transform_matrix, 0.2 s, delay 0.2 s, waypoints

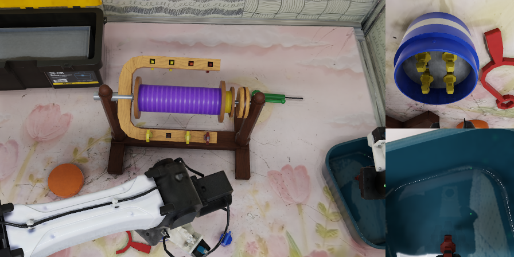R 249 -440 57, 40 2 -91, 3 -100 -1, 5. L 158 37 102, 16 22 -96, -77 64 2, 15. Camera -3 -11 843, 43 -4 -90, -1 -100 4
right matrix: 0.915 0.025 0.404 0.249 0.020 -1.000 0.017 -0.440 0.404 -0.008 -0.915 0.057; gripper: 0.005
left matrix: -0.616 -0.771 0.158 0.158 -0.739 0.636 0.222 0.037 -0.272 0.020 -0.962 0.102; gripper: 0.015

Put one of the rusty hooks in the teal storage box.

right matrix: 0.914 0.027 0.405 0.249 0.020 -1.000 0.020 -0.440 0.406 -0.010 -0.914 0.057; gripper: 0.000
left matrix: -0.620 -0.768 0.158 0.159 -0.739 0.640 0.212 0.036 -0.264 0.015 -0.964 0.070; gripper: 0.014
